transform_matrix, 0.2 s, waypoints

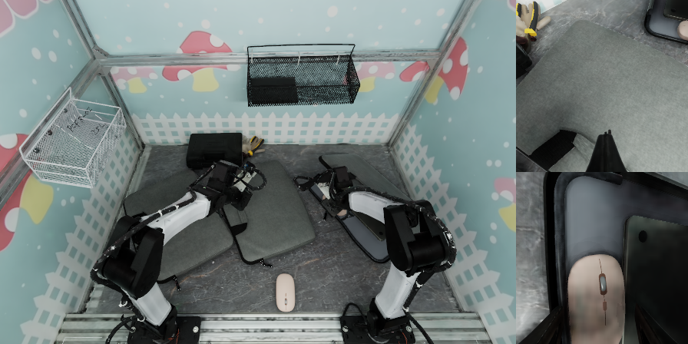R 417 -255 33, 49 -13 -86, 51 -76 40, 62. L 395 75 120, 52 -44 -73, -64 -77 0, 0. Camera -124 36 886, 63 0 -78, 0 -100 0
right matrix: 0.711 0.506 0.488 0.417 0.633 -0.763 -0.132 -0.255 0.305 0.403 -0.863 0.033; gripper: 0.062
left matrix: 0.557 -0.644 0.524 0.395 -0.466 -0.765 -0.444 0.075 0.687 0.003 -0.727 0.120; gripper: 0.000

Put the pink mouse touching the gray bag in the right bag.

right matrix: 0.654 0.484 0.582 0.395 0.664 -0.736 -0.133 -0.242 0.364 0.473 -0.803 0.059; gripper: 0.067
left matrix: 0.557 -0.644 0.525 0.395 -0.466 -0.765 -0.444 0.075 0.687 0.003 -0.726 0.120
